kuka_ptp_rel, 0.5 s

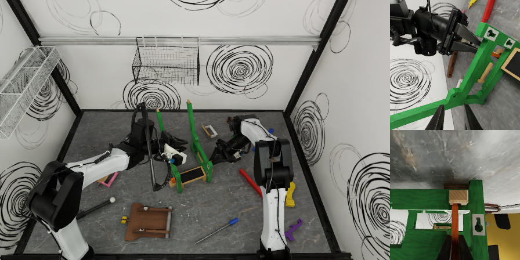R joints 6 130 103 -78 -47 69, 371 -136 91, -25 70 -66, -93 -36 -3, 7. L joints -29 104 67 7 36 88, 389 -18 185, 33 -86 -39, -46 21 -86, 25. Camera -125 -53 897, 64 -1 -77, -1 -100 1

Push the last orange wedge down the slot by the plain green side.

R: PTP_REL {A1 -0.35, A2 0.64, A3 -1.29, A4 1.47, A5 0.23, A6 0.26}
R: GRIP(0.0)
L: GRIP(26.2)
